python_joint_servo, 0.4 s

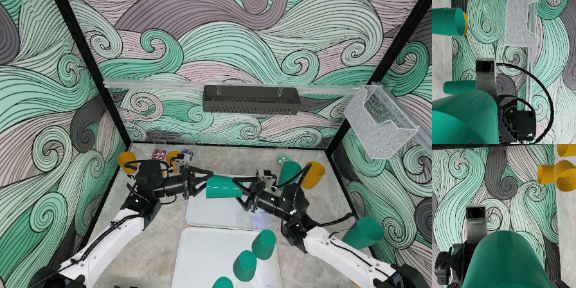R joints 30 82 43 37 -33 90, 322 -13 265, 46 89 -3, -2 -2 -100, 65. L joints -15 76 52 18 55 -85, 324 73 307, 34 -94 -6, 2 -6 100, 35. Camera -46 39 852, 69 3 -72, 5 -100 1
right.servo_j([0.523, 1.423, 0.749, 0.640, -0.569, 1.576])
right.gripper.move(0.065)
left.servo_j([-0.266, 1.326, 0.902, 0.307, 0.952, -1.477])
left.gripper.move(0.035)

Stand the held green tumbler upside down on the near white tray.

right.servo_j([0.444, 1.235, 0.731, 0.349, -0.684, 1.387])
right.gripper.move(0.024)
left.servo_j([-0.071, 1.213, 0.781, 0.314, 1.090, -1.481])
left.gripper.move(0.036)
